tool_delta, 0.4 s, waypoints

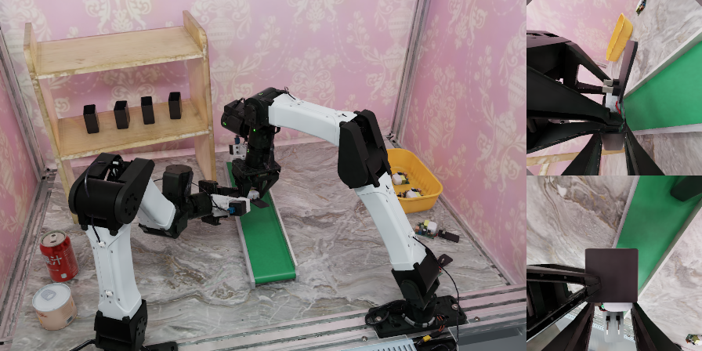R -26 712 920, -15 99 -6, 86 16 49, 48. L -64 726 931, 75 24 62, 5 91 -42, 28. Camera 852, 0 58 81, 100 0 0

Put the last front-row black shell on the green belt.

R502498502499501504494 L500500500500500500494
